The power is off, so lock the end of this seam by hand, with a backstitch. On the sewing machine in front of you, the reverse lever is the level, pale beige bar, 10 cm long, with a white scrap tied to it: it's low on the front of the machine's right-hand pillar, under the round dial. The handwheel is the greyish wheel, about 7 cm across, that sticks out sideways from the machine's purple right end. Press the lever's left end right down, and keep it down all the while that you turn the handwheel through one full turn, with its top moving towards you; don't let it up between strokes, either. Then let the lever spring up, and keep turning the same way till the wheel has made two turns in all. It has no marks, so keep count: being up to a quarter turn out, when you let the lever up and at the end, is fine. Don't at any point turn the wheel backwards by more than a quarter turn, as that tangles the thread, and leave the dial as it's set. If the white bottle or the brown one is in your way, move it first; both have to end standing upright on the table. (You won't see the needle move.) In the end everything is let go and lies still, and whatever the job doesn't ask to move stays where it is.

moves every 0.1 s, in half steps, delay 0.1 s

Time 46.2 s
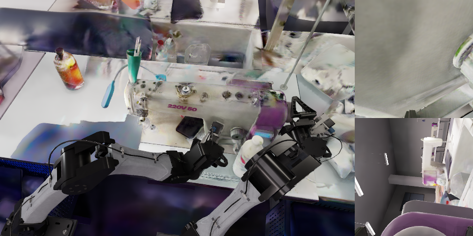C554 R590657376490485598502599516092 L533686360548540578585501447000

R507500499487504504500 L500512497
R503496500473502507500 L500512497
R496478496466500500500 L500512497
R492464491465498487500 L500512497
R489462491466494480500 L500512497
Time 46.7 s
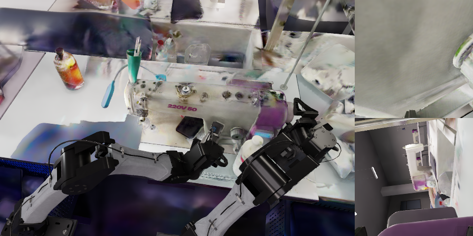C554 R592664377495505600485599494092 L533686360548540578585501447000

R487460493466492477500 L500512497
R490460496465490476500 L500512497
R493460499466490474500 L500512497
R496460501466490474500 L500512497
R499462501465490476500 L500512497
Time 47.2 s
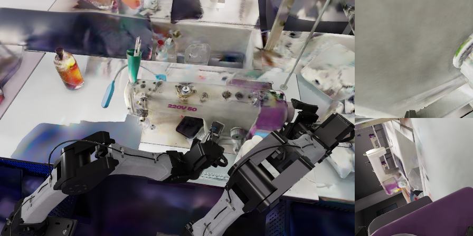C554 R590666375489540591479589459092 L533686360548540578585501447000

R504464501465492479500 L500512497
R507480501462492481500 L500512497
R508502500456494490500 L500512497
R509516497453496495500 L500512497
R510516496453496495500 L500512497
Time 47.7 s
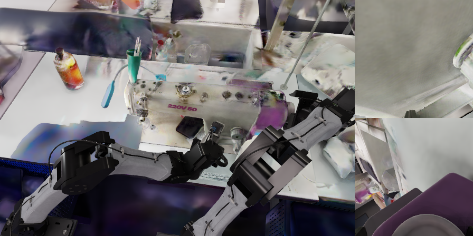C554 R589662374486566574484572432092 L533686360548540578585501447000

R509512494453496495500 L500512497
R510514496463496494500 L500512497
R510518496470498493500 L500512497
R506520492473500498500 L500512497
R503514494482500498500 L500512497
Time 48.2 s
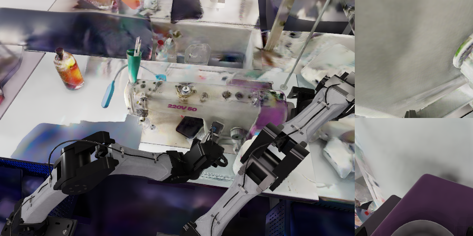C554 R589665372483584551485549414092 L533686360548540578585501447000

R503508500493500499500 L500512497
L500512497
R496498501 L500512497
R496498501 L500512497
R494498500 L500512497
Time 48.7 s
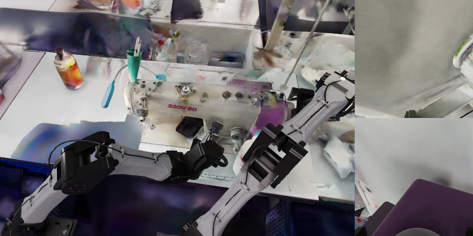C554 R591666372485587546486544411092 L533686360548540578585501447000

R493502501 L500512497
R494502500 L500512497
R496502501 L500512497
R496502501 L500512497
R496502501 L500512497
R497498503 L500512497
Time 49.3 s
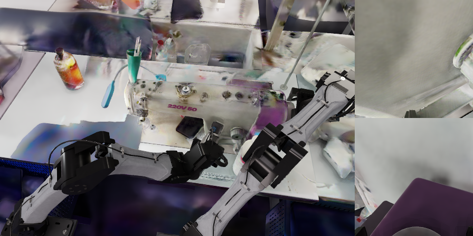C554 R590666371484588546486544411092 L533686360548540578585501447000

R497498503 L500512497
R499498501500500500460 L500512497
R500498500500500500460 L500512497
R500498500500500500480 L500512497
R501500499499500499489 L500512497
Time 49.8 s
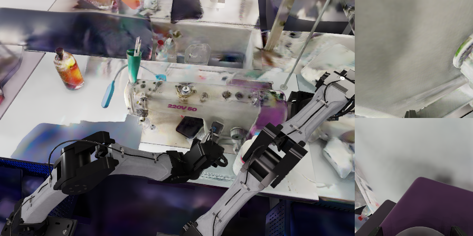C554 R590666372484587547486545412063 L533686360548540578585501447000

R501500499499500499489 L500512497
R501500499499500499489 L500512497
R503494500511500497490 L500512497
R503488503524500496490 L500512497
R499488504537500495490 L500512497
R499488504547500493490 L501512496
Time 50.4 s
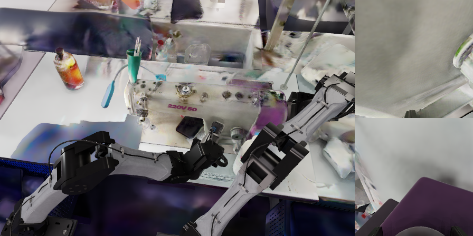C554 R590665373485583553486551415063 L533686360548540578585501447000

R499488504550500493490 L500512497
R497488506551500495490 L500512497
R497490506551500495490 L500512497
R496492504551500495490 L500512497
R497494503550500496490 L500512497
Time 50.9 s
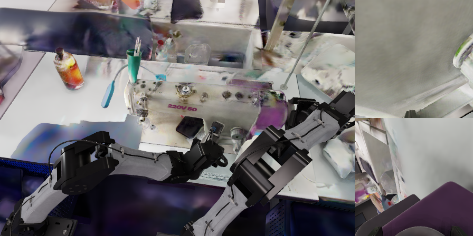C554 R590663375489559580490579440063 L533686360548540578585501447000

R497496503548500495490 L500512497
R497496503547502496490 L500512497
R499498501544504496490 L500512497
R500498500542506495490 L500512497
R500500500541506496490 L500512497
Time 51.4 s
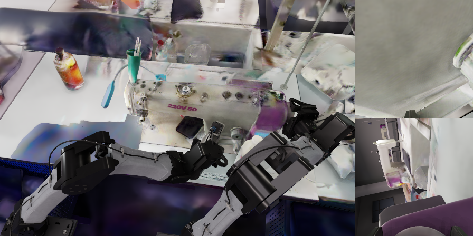C554 R590661376490524597495597475063 L533686360548540578585501447000

R500498500542504497490 L500512497
R501498499542504497490 L500512497
R501496499538506499490 L500512497
R501496499534506500490 L500512497
R503498500521506502530 L500512497
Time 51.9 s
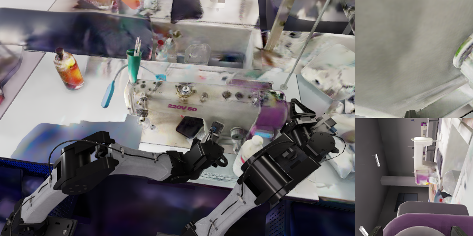C554 R590658376490491599501600509063 L533686360548540578585501447000

R503500500508506503530 L500512497
R503498500503504503518 L500512497
R504492499 L500512497
R503492497 L500512497
R503492497 L500512497
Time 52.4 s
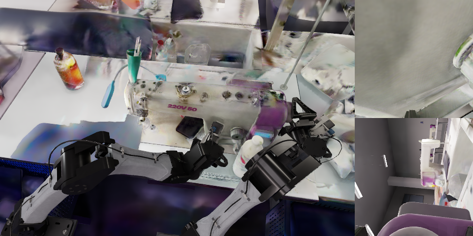C554 R590659376491486599501599514092 L533686360548540578585501447000

R501490499484502504500 L501506496
R500488500467502507500 L501498496
R493468496463500494500 L503484497
R489462491463496480500 L504468496
R484458493465490476500 L506454494499504499514
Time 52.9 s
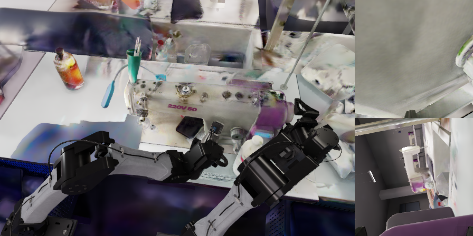C554 R593664377496509600483598490092 L532686360547542578585503447000

R486456494468488473500 L510440493499504496506
R489456497469488471500 L507424479500506492510
R493458501466488471500 L507410462500508486507
R497460503465488473500 L502402453502506482524
R500462503466488474500 L500398443503506480519
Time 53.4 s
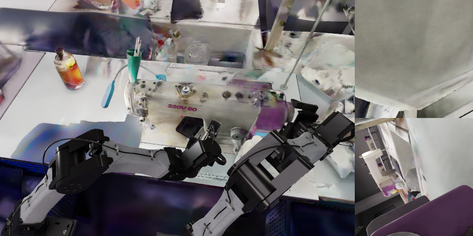C554 R590666374489543590478587456092 L527687360541547578585510449018

R504472504465488479500 L515384441507508470527
R508488503478492483500 L524356462509504463519
R511504503490494484500 L531342486510500459509
R507508499496496490500 L534346497510498459500
R501504499499496496500 L533356499510498462500
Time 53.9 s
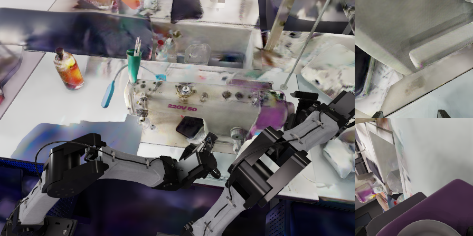C554 R590662375490560579487578439092 L524691352542552575582513445049

L533360499510498462500
R499496501 L533360499510498462500
R499500499484496501500 L521368487512498466500
R499504496467498504500 L509388477512498472519
R504504499459498501500 L495422472510498479519
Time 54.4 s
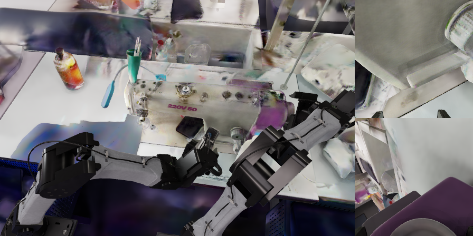C554 R589662374487565575486573434092 L527680351547544576584506445054

R509514497455498497500 L480460472509498489526
R511526492453498495500 L475478474507498496518
R514526492468500493500 L479476481506498494515
R516520496483502491500 L487466487506498492507
R511508494494502494460 L493462493504498493500
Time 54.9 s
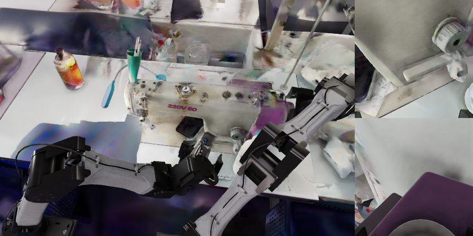C554 R589665373483583554486552416092 L524677345549539578584504445090

R504502496497502497460 L494466497503498494500
R503502497499500499480 L496468499503500494500
R501502496497502500490 L496470499503500494500
R501502496497502500490 L496472499
R501502496497502500490 L497470500503500494500
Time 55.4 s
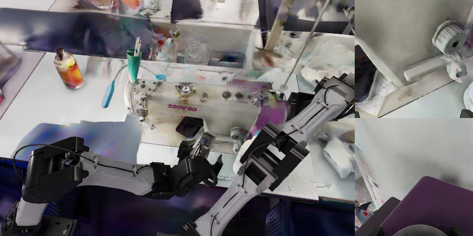C554 R590665373484583553487551415062 L524676345549538578584504446091

R501496499507500499490 L499472499
R501492501516500496490 L500482500
R501492501531500495490 L499496499
R500490506542500495490 L499504499
R500490506548500495490 L499506499
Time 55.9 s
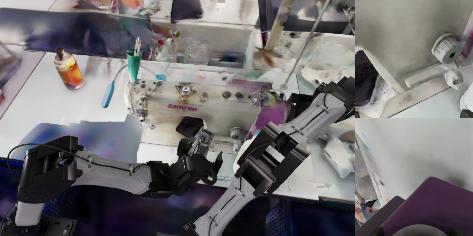C554 R590665373486578561488560421062 L524672345550536579584501446091

R499492504551500495490 L501502499
R499492504551500495490
R499494504551500495490
R500496503550500496490
R500498503550502496490
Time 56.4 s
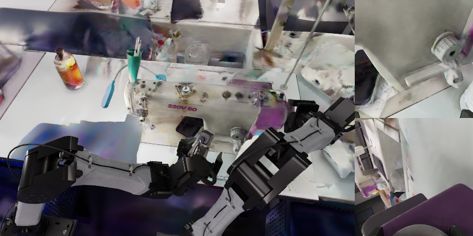C554 R590663375489550586492586449062 L524672345550536579584502446091

R500498503547502496490
R500500500542504497490
R503500500540506497490
R501500499541506499490
R501500499542504500490
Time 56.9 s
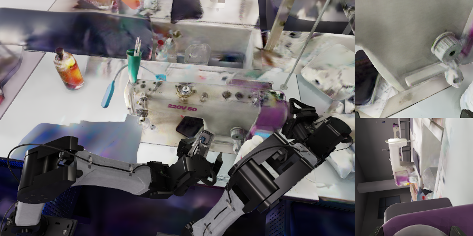C554 R590660376490514599499599486061 L524672345550536579584502446091

R503500500541504502490
R503500500534504503490
R503498500525506506490
R504502501514506509532
R504504501506504509532
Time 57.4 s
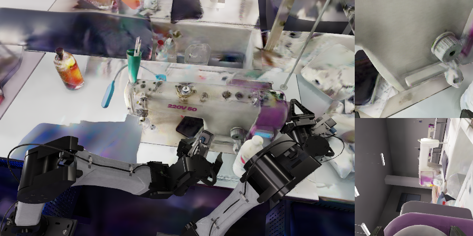C554 R590658376491486599504599514067 L523672345550536579584502446091

R503502500501502507519
hold
R497496500
R497496500
R497492500489500503500
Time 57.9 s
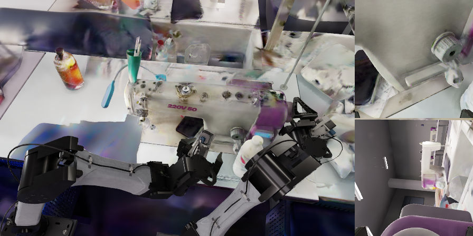C554 R591658376493485599501599515091 L524672345550536579584502446091

R497490500476500504500
R492476497466498497500
R486462494465496484500
R487460493466494477500
R484458496466488474500
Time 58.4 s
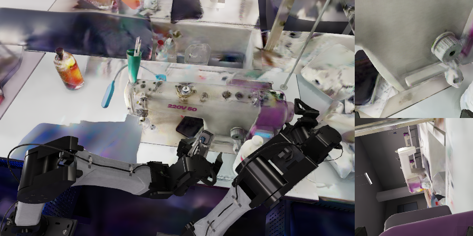C554 R592664376495513599482597487092 L524672345550536579584502446091

R489458497468488473500
R492460500468488470500
R496462501466488471500
R499462501465488473500
R501466501465488476500
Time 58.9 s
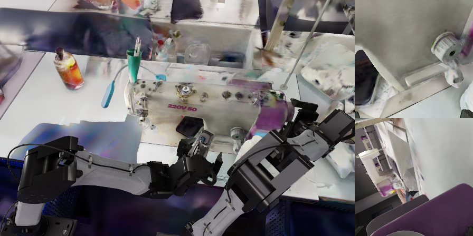C554 R590665374488545588479586453092 L524672345550536579584502446091

R506482500462490481500
R510504499456492487500
R510516496453494493500
R510516496453494493500
R511512494453494493500
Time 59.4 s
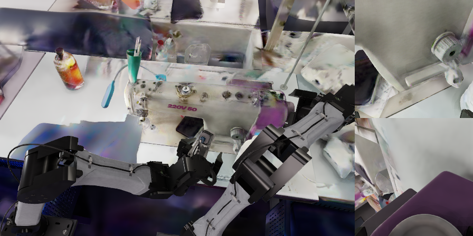C554 R589662373484571568482566427092 L524672345550536579584502446091

R511514494462494493500
R513518493470496493500
R509522492475496494500
R504516493484498496500
R503508497493496496500
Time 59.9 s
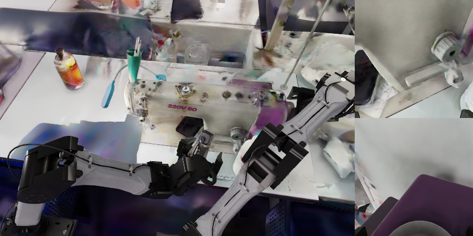C554 R590665372483586548484546413092 L524672345550536579584502446091

hold
hold
R496502499
R494504500
R496502501
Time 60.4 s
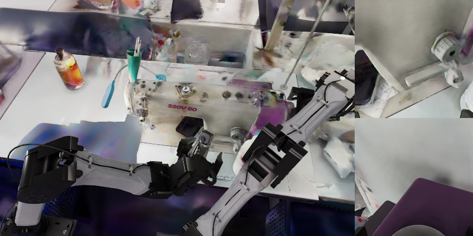C554 R590666372485587546486544411092 L524672345550536579584502446091

R497500500
hold
hold
hold
hold
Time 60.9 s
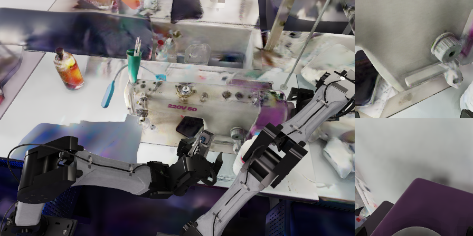C554 R590666372484588546487544411092 L524672345550536579584502446091

hold
R499498501501500501460
R499498501501500501460
R500498500500502500480
R500500500500502500486
R499500499499502501486
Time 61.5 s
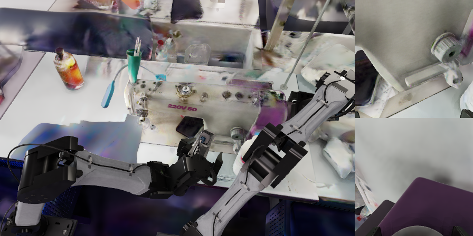C554 R590666372484587546487544411066 L524672345550536579584502446091

R499500499499502501486
R500494503513502499490
R500488506525500497490
R499488507538500496490
R499486507545500495490
R499488507550500496490
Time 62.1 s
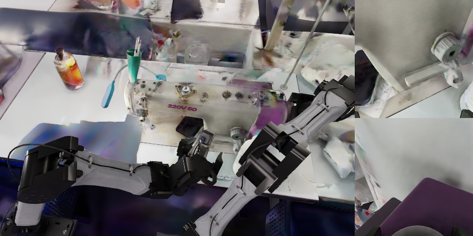C554 R590665373486580558488557419066 L524672345550536579584502446091

R499488507551502495490
R499490507551502495490
R497492506550502496490
R497492506547500496490
R496494504547502496490
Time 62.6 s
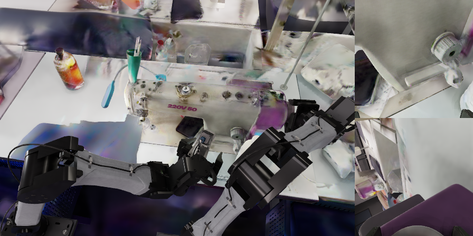C554 R590663375489552584492584447066 L524672345550536579584502446091

R497494503545502498490
R497498503542504497490
R499496501542504497490
R499496501542504497490
R499496501542502497490
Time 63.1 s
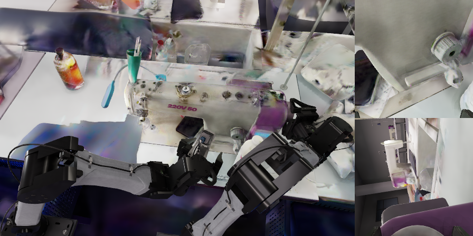C554 R590660376491517598497598482066 L524672345550536579584502446091

R500496500541504499490
R500494500538504499490
R500492500535504502490
R501496501521504502527
R501498501508504503527
